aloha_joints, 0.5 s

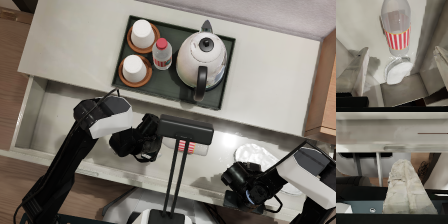R joints 51 91 -19 4 -15 53, 81 -213 312, -24 2 -97, -7 -100 -1, 0. L joints -43 124 -40 -44 9 -110, 244 51 210, 19 -38 -90, 95 -15 27, 82. Camera 129 13 1596, 16 3 -99, 17 -99 0
[-0.751, 2.159, -0.691, -0.764, 0.158, -1.921, 0.81, 0.889, 1.596, -0.330, 0.079, -0.258, 0.923, 0.00]

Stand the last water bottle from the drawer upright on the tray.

[-0.723, 2.223, -0.728, -0.781, 0.106, -1.973, 0.82, 0.889, 1.596, -0.330, 0.079, -0.258, 0.923, 0.00]
